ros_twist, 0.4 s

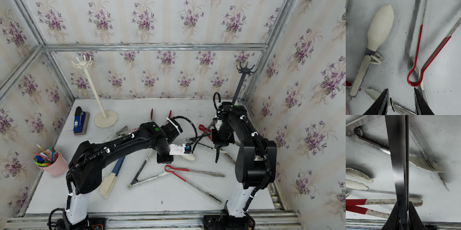R 321 -297 116, -3 8 -100, -10 -99 -8, 11. L 259 -60 110, 7 -22 -97, -100 -2 -7, 36. Camera -136 -58 891, 65 -2 -76, -2 -100 2

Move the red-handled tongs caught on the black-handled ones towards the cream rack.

right_twist: {linear: {x: -0.012, y: -0.032, z: -0.005}, angular: {x: 0.00, y: 0.06, z: -0.41}}
right_gripper: {position: 0.000}
left_twist: {linear: {x: -0.036, y: -0.076, z: -0.005}, angular: {x: -0.04, y: 0.00, z: -0.24}}
left_gripper: {position: 0.036}
